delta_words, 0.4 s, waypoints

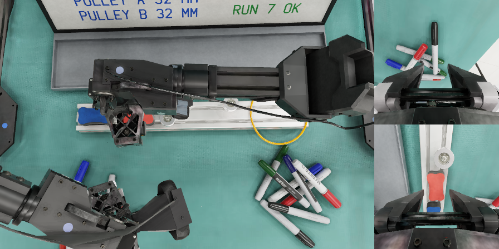R -110 609 143, 2 100 0, 9 0 -100, 52. L -138 603 -73, -17 98 -5, 32 1 -95, 47. Camera 681, -1 98 20, 100 1 0

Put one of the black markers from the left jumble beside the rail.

R left 1 up 23 away 1 tipleft 2 open 1 L down 3 away 1 tipaway 0 close 1
